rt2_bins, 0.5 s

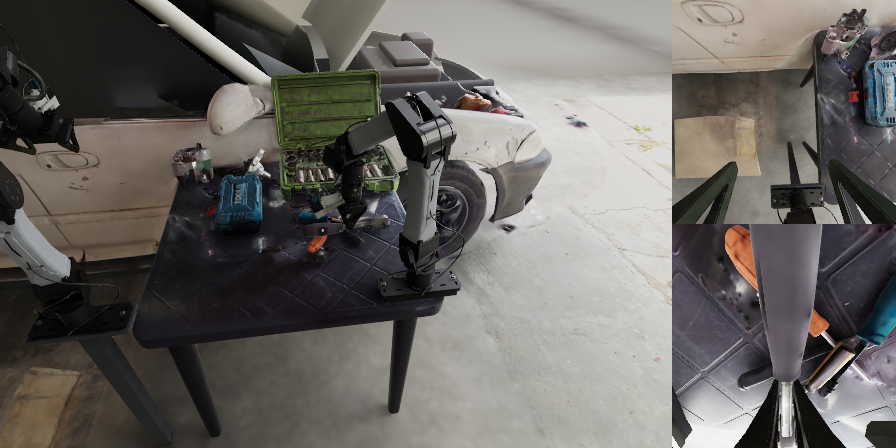R 222 -253 44, -9 6 -99, 99 13 -8, 15. L 273 431 309, 43 -1 -90, -2 -100 0, 92. Camera -593 -101 730, 76 -11 -64, -14 -99 0

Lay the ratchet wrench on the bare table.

0 112 173 160 126 126 177 255 128 128 128 128 128 128 0
